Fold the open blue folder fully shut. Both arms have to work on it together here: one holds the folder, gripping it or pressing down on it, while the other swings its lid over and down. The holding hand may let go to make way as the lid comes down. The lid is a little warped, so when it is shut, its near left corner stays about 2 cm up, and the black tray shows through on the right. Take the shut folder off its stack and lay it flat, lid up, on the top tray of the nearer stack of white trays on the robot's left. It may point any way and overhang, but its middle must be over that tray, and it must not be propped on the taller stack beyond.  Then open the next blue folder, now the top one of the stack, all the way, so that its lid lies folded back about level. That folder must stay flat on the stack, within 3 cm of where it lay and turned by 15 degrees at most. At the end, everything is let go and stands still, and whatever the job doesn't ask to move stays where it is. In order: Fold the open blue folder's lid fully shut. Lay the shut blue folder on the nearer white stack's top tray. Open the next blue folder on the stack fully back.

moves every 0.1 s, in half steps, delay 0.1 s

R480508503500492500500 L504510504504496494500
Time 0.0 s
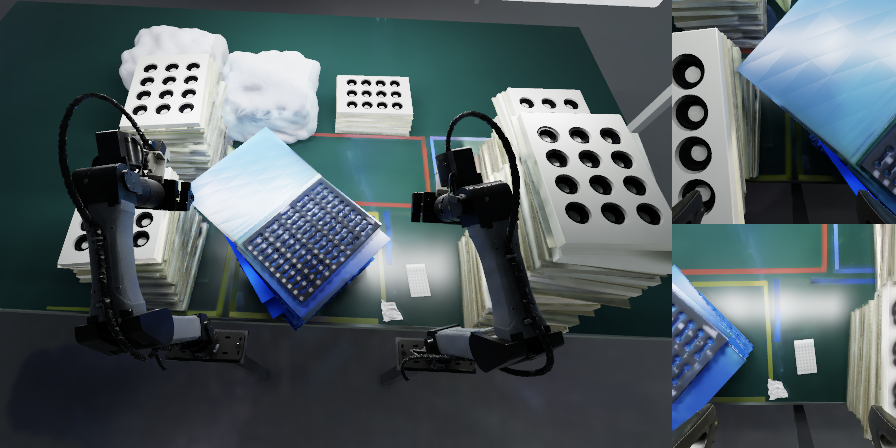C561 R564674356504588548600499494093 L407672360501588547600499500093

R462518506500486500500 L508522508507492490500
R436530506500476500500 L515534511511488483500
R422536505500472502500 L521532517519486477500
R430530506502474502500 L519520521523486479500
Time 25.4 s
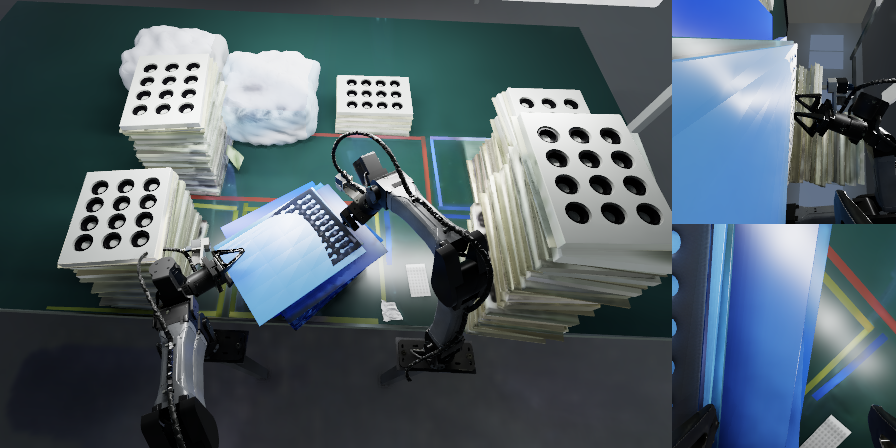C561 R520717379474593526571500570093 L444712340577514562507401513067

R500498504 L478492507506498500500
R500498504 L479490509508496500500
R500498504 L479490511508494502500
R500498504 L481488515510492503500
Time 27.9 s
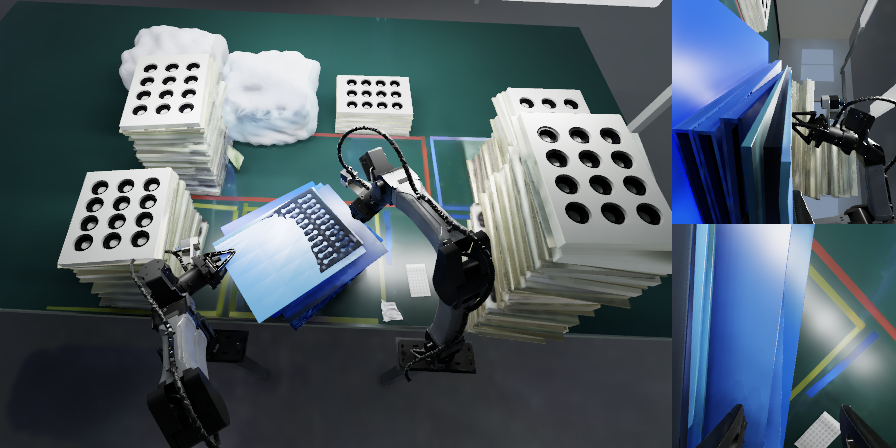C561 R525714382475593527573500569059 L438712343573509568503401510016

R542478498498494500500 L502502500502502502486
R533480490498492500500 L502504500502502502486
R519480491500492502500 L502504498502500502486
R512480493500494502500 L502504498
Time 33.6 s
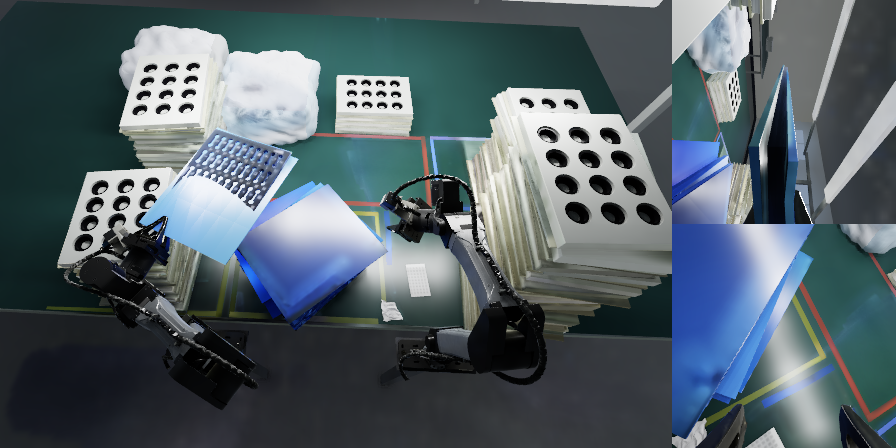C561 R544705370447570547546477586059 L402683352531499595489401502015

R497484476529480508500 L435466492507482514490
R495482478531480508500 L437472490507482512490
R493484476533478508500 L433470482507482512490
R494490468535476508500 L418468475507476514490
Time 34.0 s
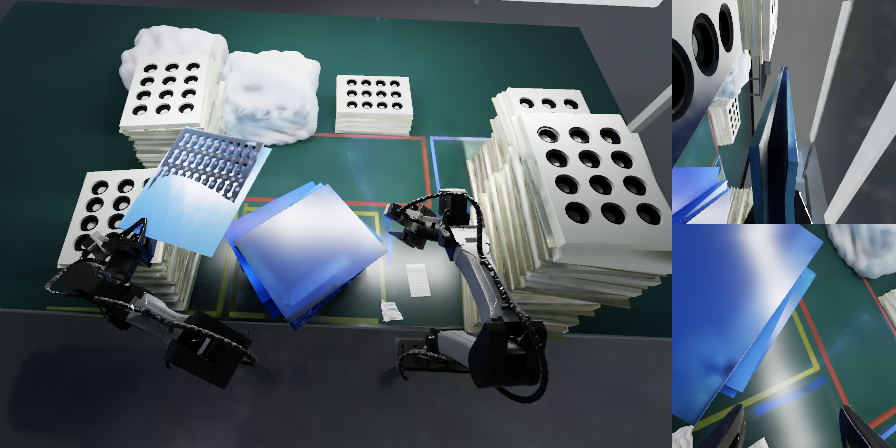C561 R544704366441563550540468586059 L390683350518498598489401501015

R495488476529480508500 L435468482505482514490
R493486476531480508500 L439468478505484514490
R490488475533478508500 L436470472503482514490
R490492469535476508500 L422472463503476514490
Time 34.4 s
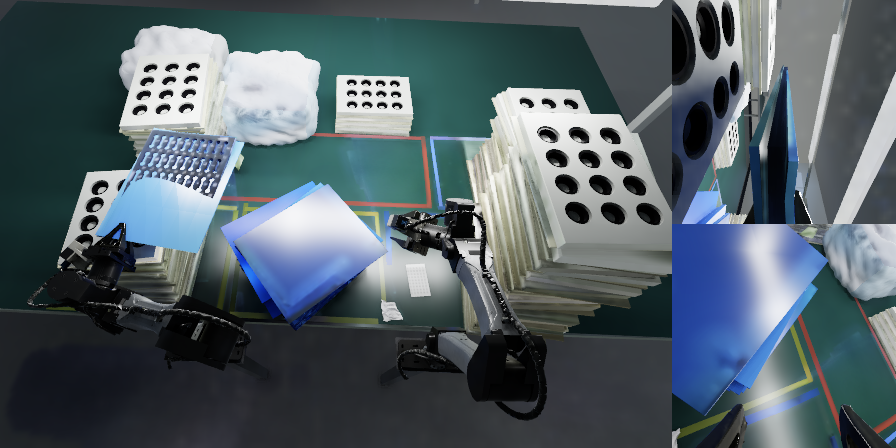C561 R544704362435556552534460585059 L379682347506498600489401499015

R490490475528480506500 L438472472503482512490
R488490475530480506500 L442476467503484514490
R488492473532480506500 L440476462503482514490
R490498467535478508500 L425476450501478512490
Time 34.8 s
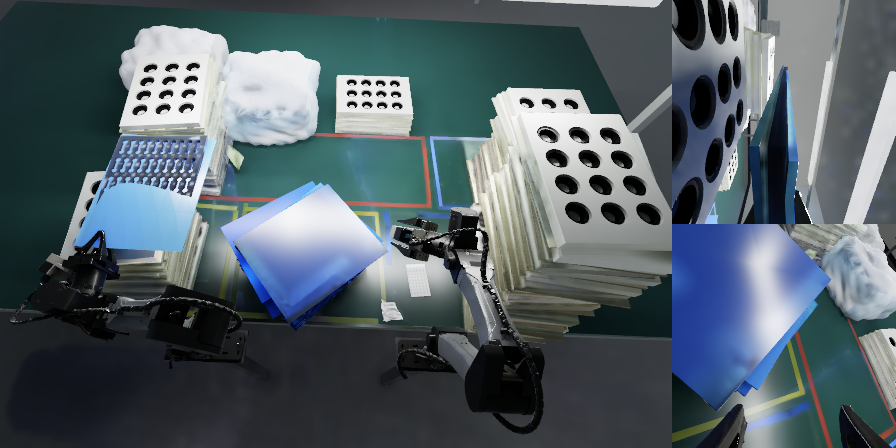C561 R544704359430548553529451582059 L368682341493498600490401497015

R490494475528482506500 L444474463501484512490
R488492475530480506500 L448478461501486512490
R486494473534478506500 L449484453501484512490
R486500469536476506500 L439488444501480512490
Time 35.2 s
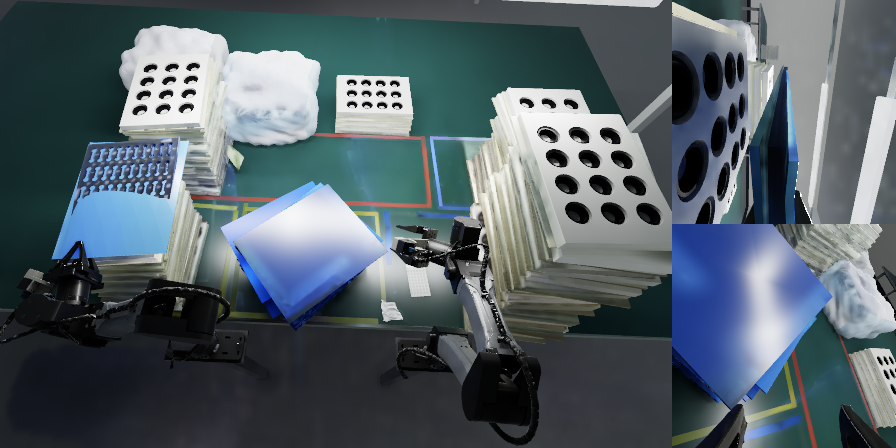C561 R543704355425540553524442578059 L358683335482498598491400496015

R484504465540474506500 L441504445499480512490
R482502463546470505500 L449518451497484512490
R484498469540474504500 L466516466497490512490
R482498467544472503500 L481528481497496512490
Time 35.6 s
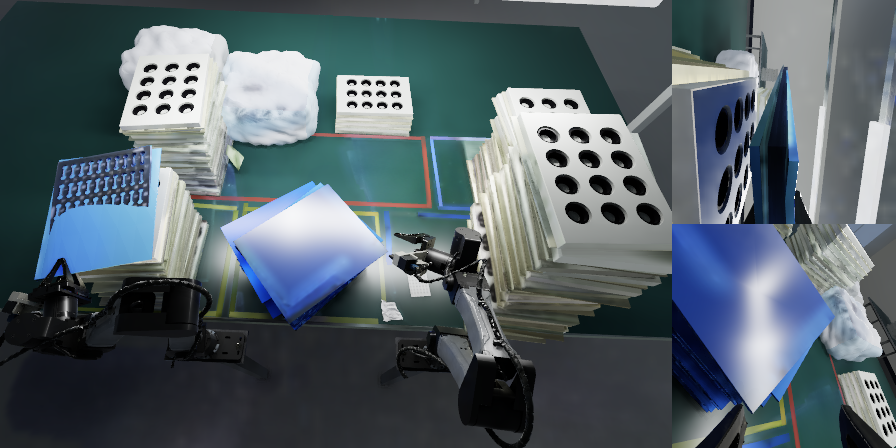C561 R541707350419530550518432571059 L349687326470498595490401495015

R480500465548470503500 L496538494497500514490
R476512459550468503500 L502548498497502512490
R476512459552466503500 L504546498497502510490
R474510459556466503500 L502528498497502514490
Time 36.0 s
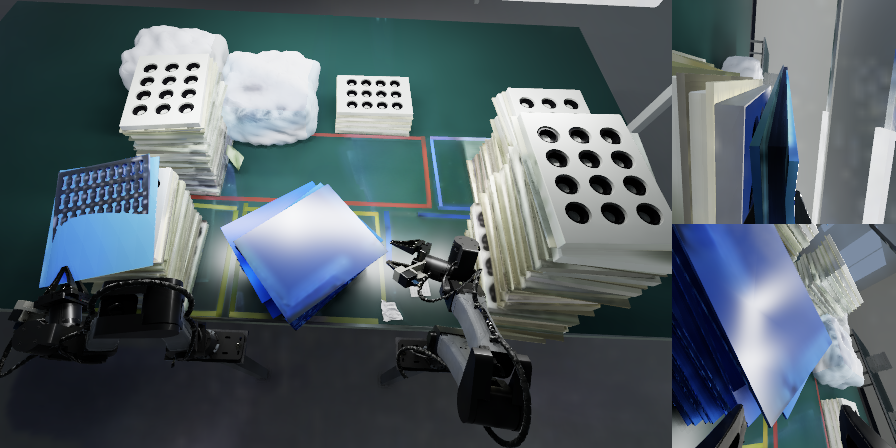C561 R539709346412521544511420559059 L348694325469499595489401495015

R474506459558466501500 L502518498497502514490
R480498467548474499500 L502510498497502512490
R480492471546476499500 L502502498497500512490
R478496469542476500500 L500498498499500510490
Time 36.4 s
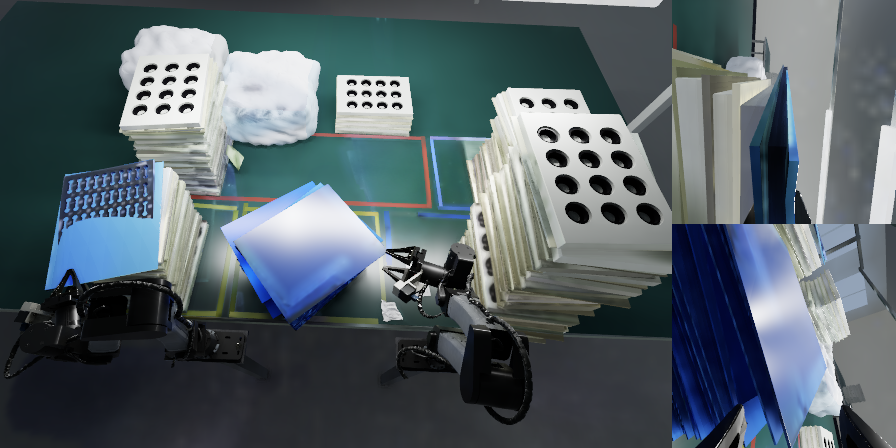C561 R536711342408512536505410543059 L348698325469499595492400496015

R478506465536476500500 L500498498498500508490
R484502471530482500500 L500498498498500506490
R485496477530482502500
R481498479528482502500
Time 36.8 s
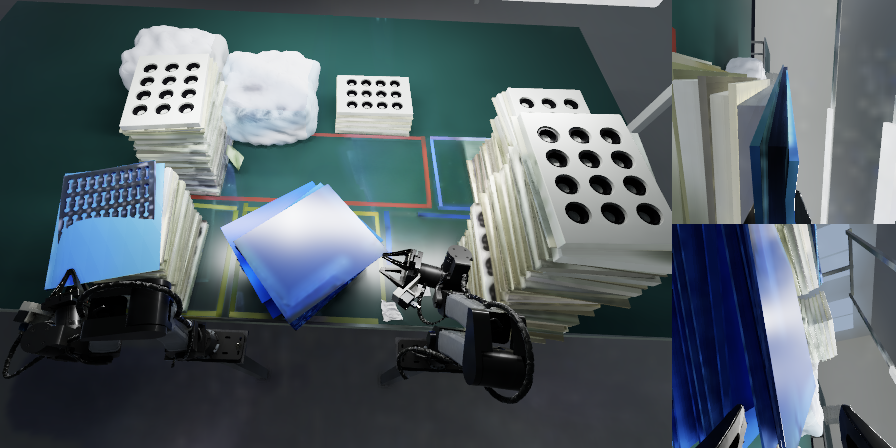C561 R534712339405507529502405530059 L348698325469498595494400496015

R483500479522484503500
R485492485518488505500
R485488491514490505500
R485490491508492506500
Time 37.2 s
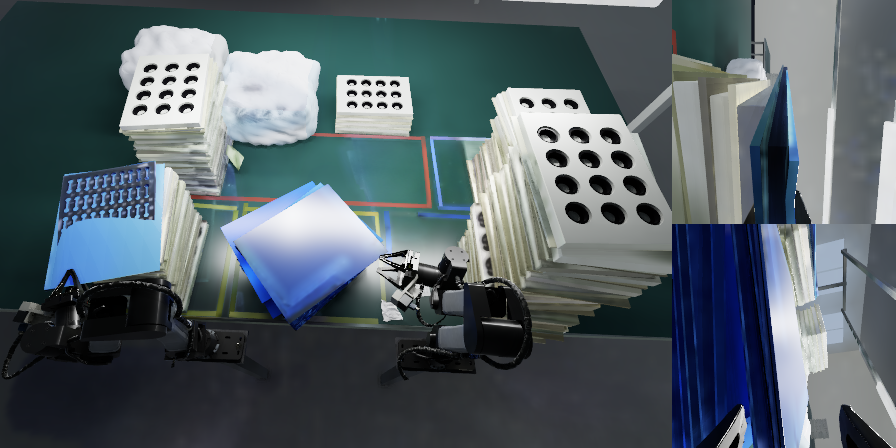C561 R532713339403504524502403523059 L348698325469498595495400497015

R487486489508492506500
R493488488508494504500
R495490486504496504500
R495490484
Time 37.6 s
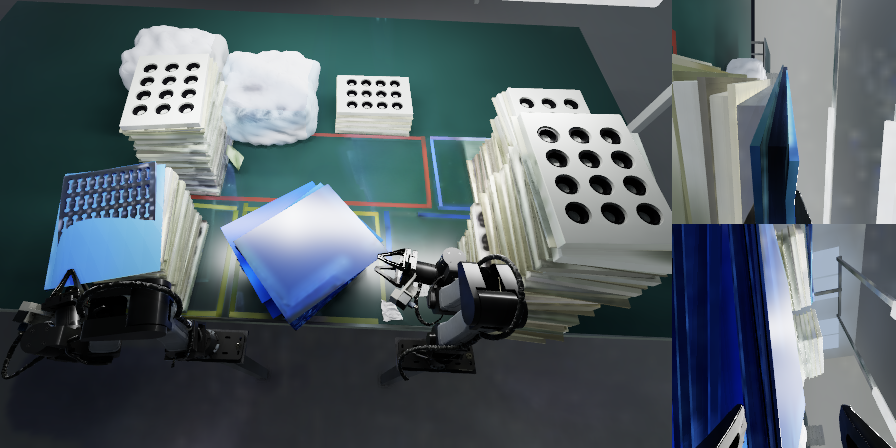C561 R531712339402501522503402520059 L348698325469498595496400497015

R495496484
R495498484
R497500486
R500500492
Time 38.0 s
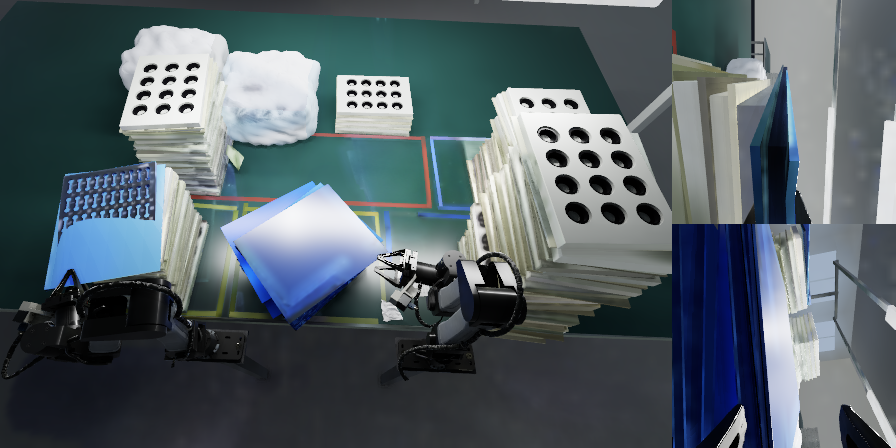C561 R530711338402500521504402519059 L348698325469498595496400497015

R500502496
hold
hold
hold
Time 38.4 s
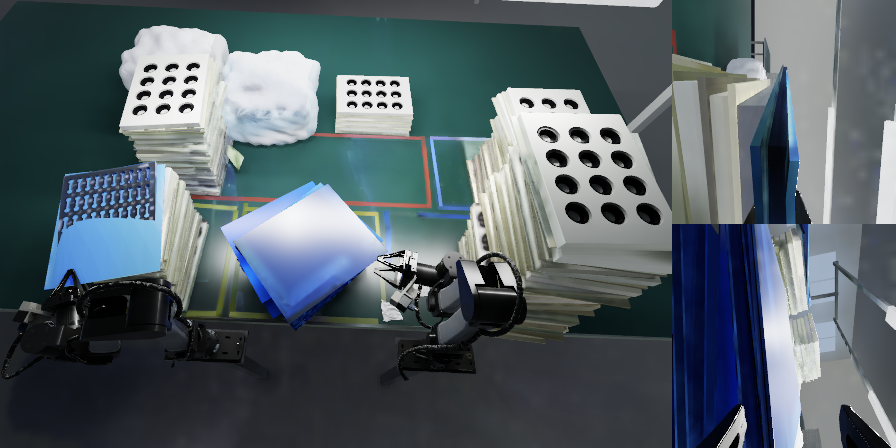C561 R530711337402500520504402519059 L348698325469498595496400497015

R494502508494498498500 L494500496500500500540
R489502515488496499500 L487500491500500500540
R483500523486496499500 L477500481500498500529
R484502529484496499500 L467500476
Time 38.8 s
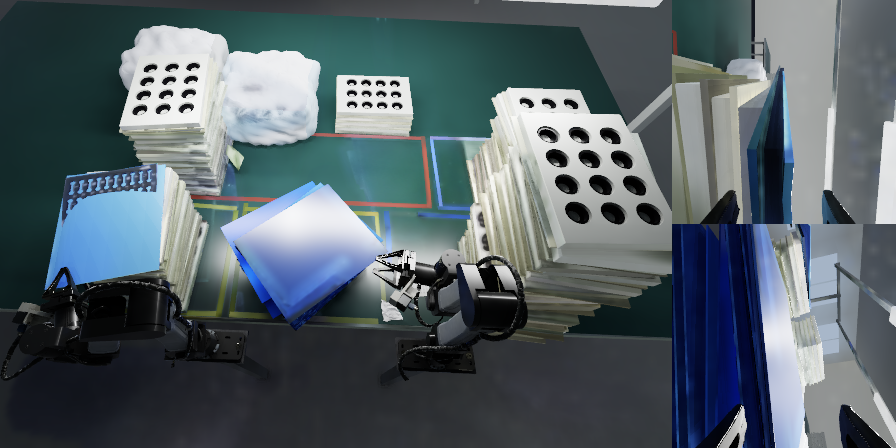C561 R529711337402501518503403523059 L347698324469498595495400497053

R486504529482498499500 L452498465500496502500
R488504529482500499500 L441498455
R493504522486502499500 L454498465500498502500
R493504522484504499500 L452496463500498502500
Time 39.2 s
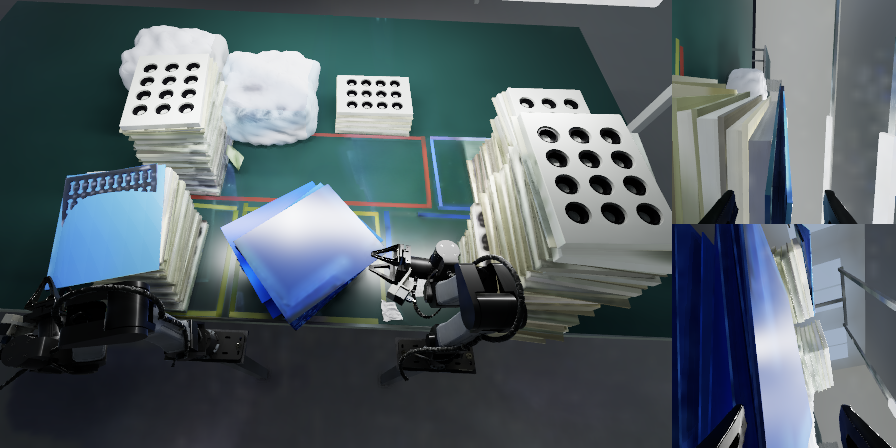C561 R526711340401502514502404529059 L339698317466498594494400496054

R495502522484504499500 L450496461498498502500
R493498522488504499500 L450498461
R495494522488502501500 L454502465500496502500
R495492520486502501500 L462508470
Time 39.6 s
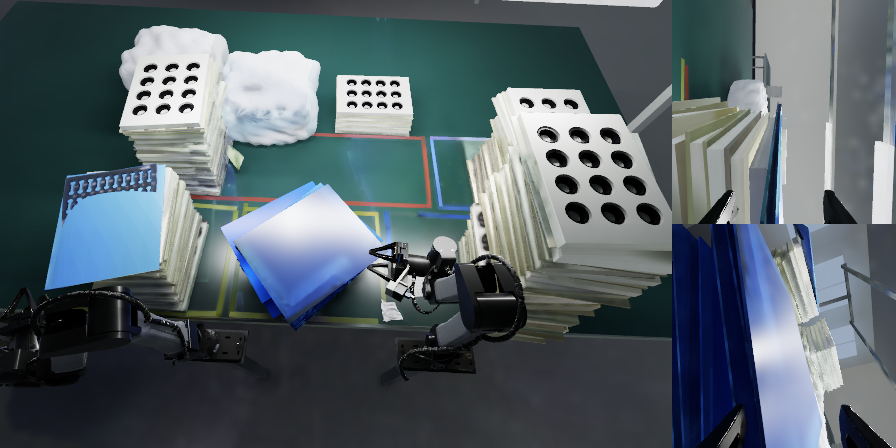C561 R525712341401503513502406535059 L331697311464498593497400497054

R497488520484502501500 L475510481
R497486520482500501500 L485500489
R497482518482500501500 L498496498
R497478516482500501500
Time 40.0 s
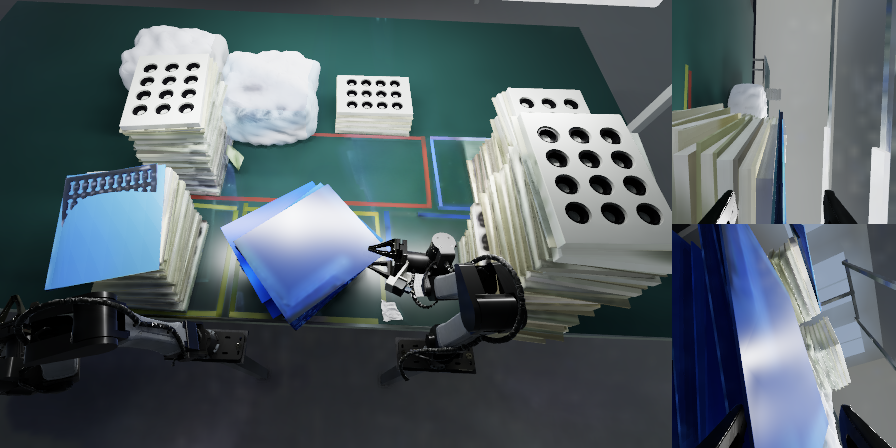C561 R525711343401503512503409542059 L327698308463498593495400496054

R497474516480498503500
R497468518480498503500
R495462520478496503500
R493454522478496503500
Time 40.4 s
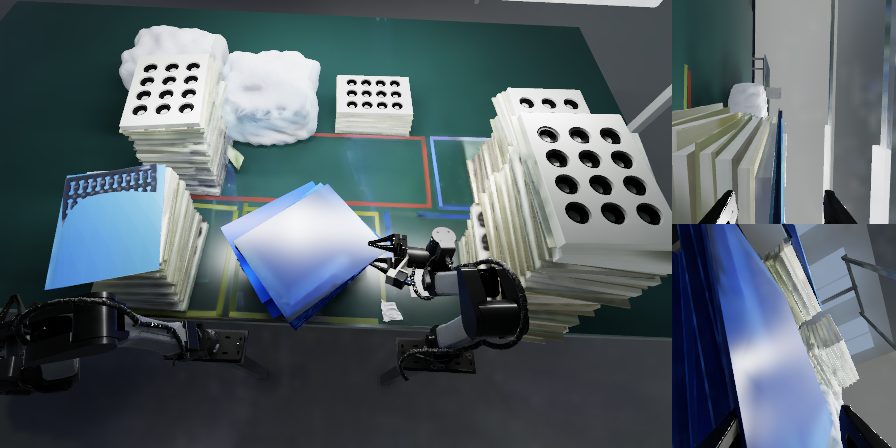C561 R524708346401503512503414550059 L327698308463498593496400496054

R489444525474496506500
R488440529470496506500
R484432533464496504500
R482422539462494504500
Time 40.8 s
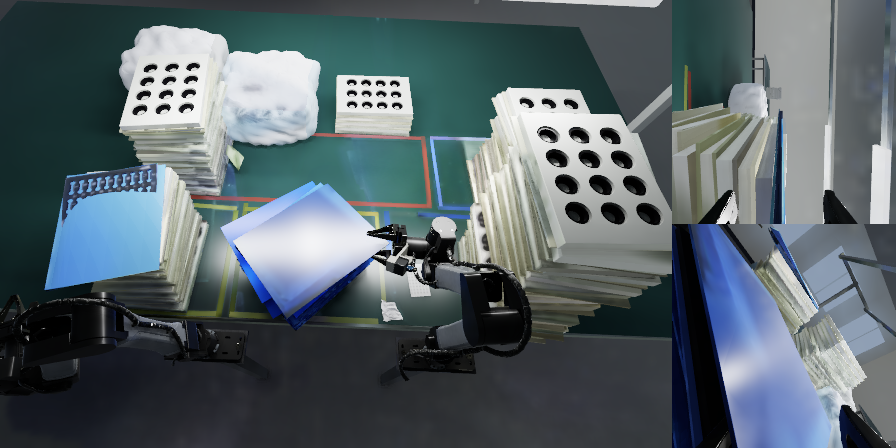C561 R523701350400502509504420560059 L327698308463498593496400496054

R480416541460494504500
R479420543454496505500
R484444531462498502500
R480446537460498502500
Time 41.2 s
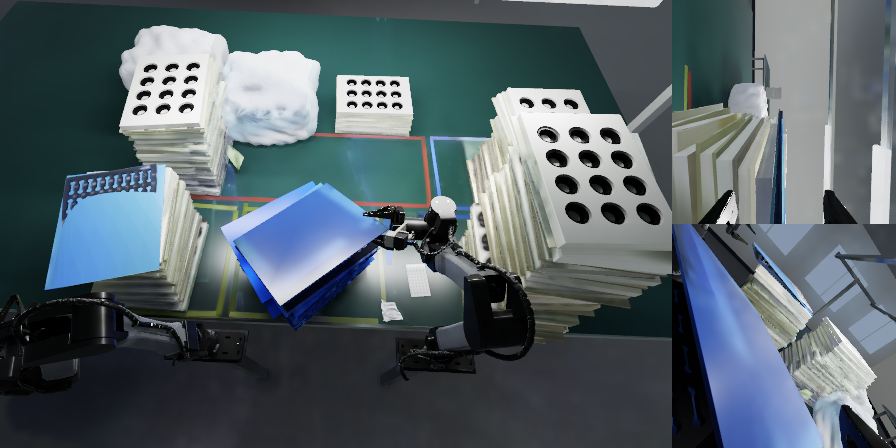C561 R519688356400500506504430572059 L327698308463498593496400496054

R477444545458498502500
R479446545462498502500
R475444552460498502500
R471446556456500501500
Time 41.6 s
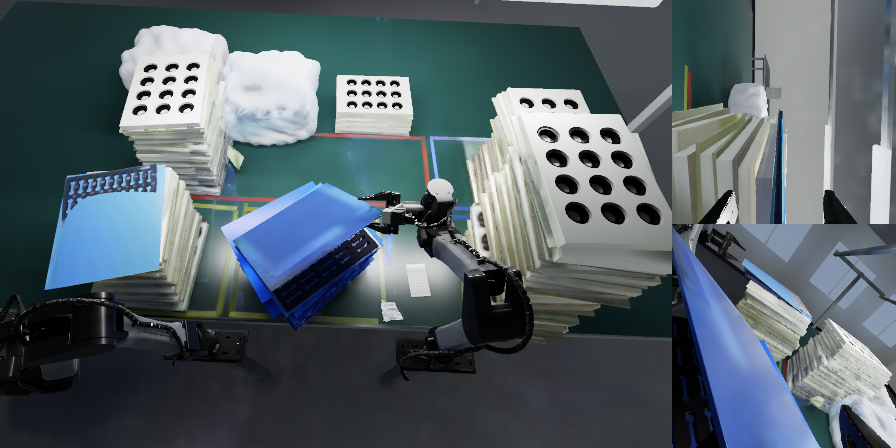C561 R516680362400499503503443582059 L327698308463498593496400496054

R471450556458500500500
R468450560456500501500
R464454566454502501500
R464458566456502501500
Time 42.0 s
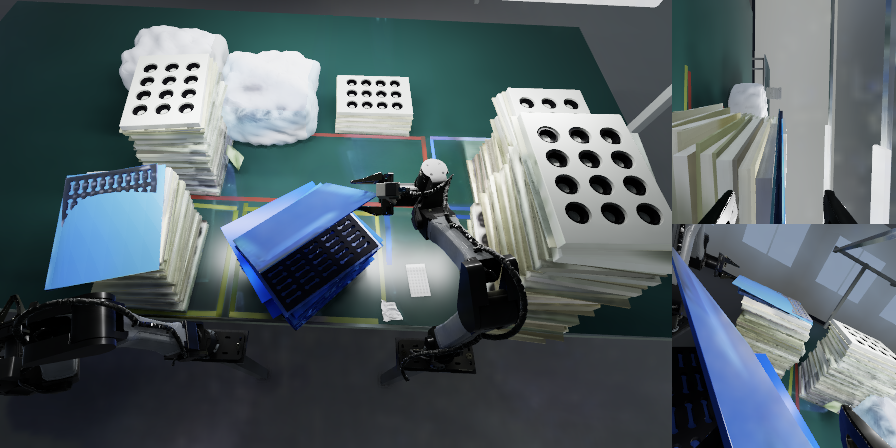C561 R511672370400499499500459591059 L327698308463498593496400496054

R460462570456504501500
R458464573454504501500
R460468570458504500500
R456474575456506501500
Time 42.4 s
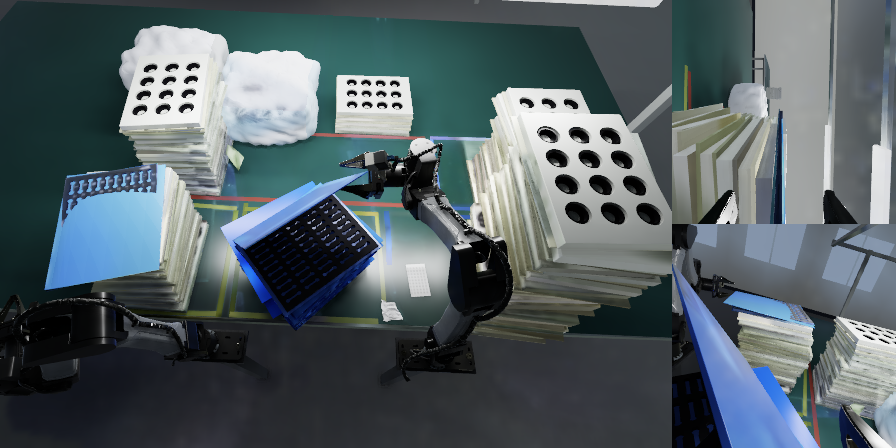C561 R504667379400498496497478598059 L327698308463498593496400496054

R455476579454506501500
R456480575458506500500
R455488579456506501500
R453496579454506501500
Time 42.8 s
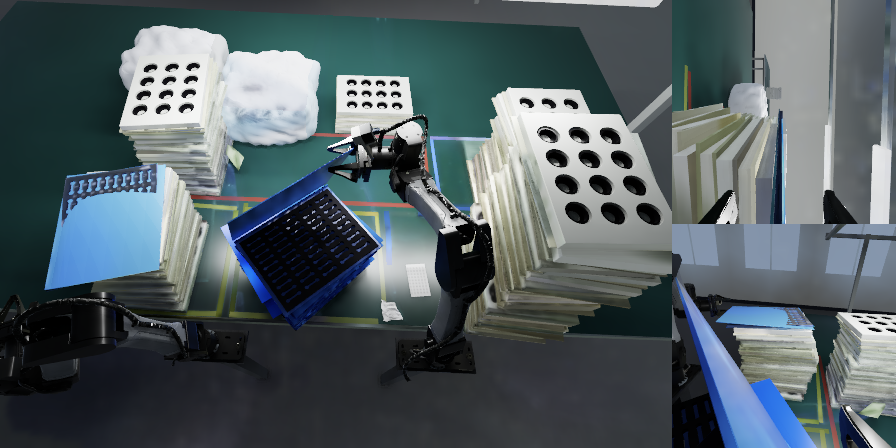C561 R497665388400497495496495600059 L327698308463498593496400496054

R458498573460506502500
R458510573456506503500
R456516575452506503500
R466508564464506502500
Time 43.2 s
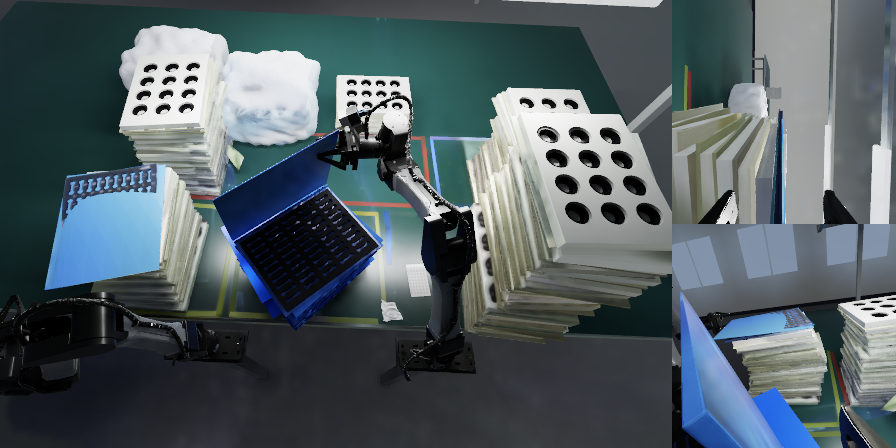C561 R490666398400496495495517598059 L327698308463498593496400496054

R466518562464508502500
R464524564462506502500
R467522558466508502500
R468540560464508502500
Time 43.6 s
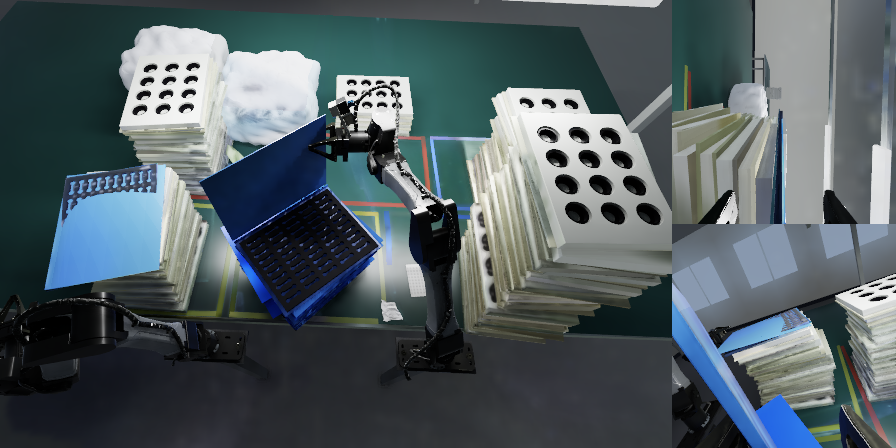C561 R483671407400495496494538592059 L327698308463498593496400496054

R468550560460508502500
R471540558466508504500
R471548558464508504500
R471552556462510504500
